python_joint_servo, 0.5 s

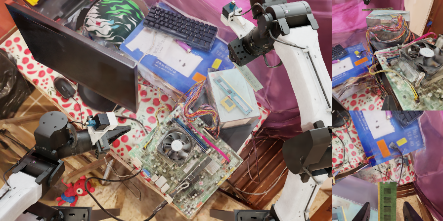R joints 12 120 121 -76 -5 -21, 444 -200 516, 23 15 -96, 54 -84 0, 41. L joints -20 62 21 15 45 18, 236 98 482, 36 -88 -32, -92 -38 1, 0. Camera 55 -10 1207, 31 1 -95, 2 -100 0
right.servo_j([0.204, 2.090, 2.113, -1.335, -0.095, -0.360])
right.gripper.move(0.041)
left.servo_j([-0.348, 1.082, 0.360, 0.255, 0.780, 0.323])
left.gripper.move(0.000)

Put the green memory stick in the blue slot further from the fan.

right.servo_j([0.212, 2.125, 2.094, -1.279, -0.096, -0.354])
right.gripper.move(0.042)
